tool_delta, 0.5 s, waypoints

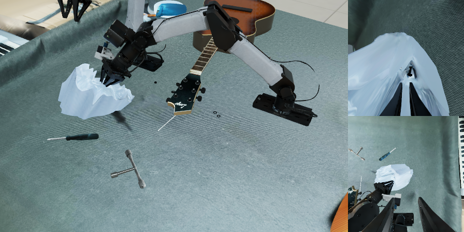R -321 419 958, -22 89 -39, -86 1 51, 48. L -243 650 909, -64 75 -17, 54 60 59, 16. Camera 716, 1 66 75, 100 -1 0

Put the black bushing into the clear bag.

R500500500500500500501 L511483408502501499501
